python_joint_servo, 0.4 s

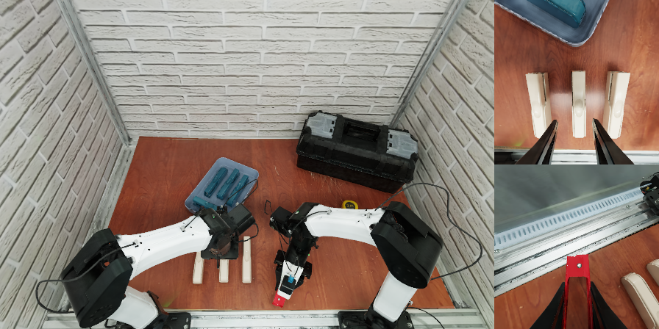R joints 48 100 57 -59 -39 -114, 87 -53 67, -58 30 -76, 40 91 6, 31. L joints -50 83 51 -50 -11 -49, 191 125 79, 22 1 -98, -1 -100 -2, 47. Camera -137 61 877, 64 -2 -77, -1 -100 1
right.servo_j([0.836, 1.753, 0.990, -1.024, -0.673, -1.992])
right.gripper.move(0.031)
left.servo_j([-0.868, 1.446, 0.896, -0.878, -0.186, -0.849])
left.gripper.move(0.047)

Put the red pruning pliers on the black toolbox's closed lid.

right.servo_j([0.631, 1.546, 1.031, -1.308, -0.686, -1.952])
right.gripper.move(0.000)
left.servo_j([-0.885, 1.392, 0.995, -1.014, -0.190, -0.868])
left.gripper.move(0.048)
